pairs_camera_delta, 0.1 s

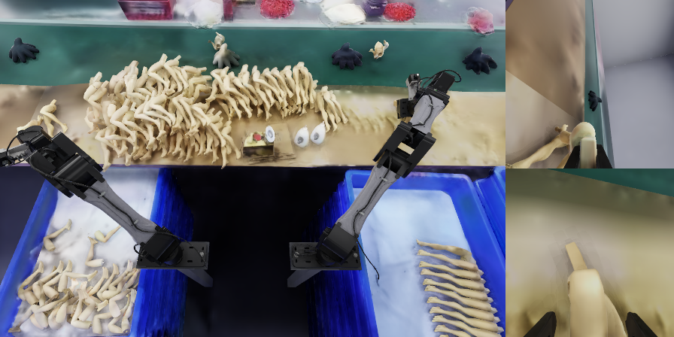R 585 -226 1065, 17 -12 98, 98 -6 -18, 58. L -746 -111 912, -85 -39 35, 4 -71 -70, 11. Camera 884, 1 -46 -89

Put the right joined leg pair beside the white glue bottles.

R: rotation rx=+0.1 ry=+0.0 rz=-0.1 grip=+1 | L: grip=-11
